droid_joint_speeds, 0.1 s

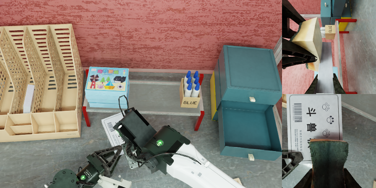R joints 48 100 95 -62 12 22, 298 -20 199, 42 15 -90, 41 -91 4, 47. L joints -39 90 19 71 4 90, 302 43 174, 72 -69 1, 1 0 -100, 23. Camera -22 -14 925, 58 -1 -82, 2 -100 2

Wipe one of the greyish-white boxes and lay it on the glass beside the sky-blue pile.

[-0.11, 0.44, 0.43, -0.16, -0.11, -0.16, 0.55, -0.11, -0.04, -0.05, -0.03, -0.16, 0.03, 1.00]
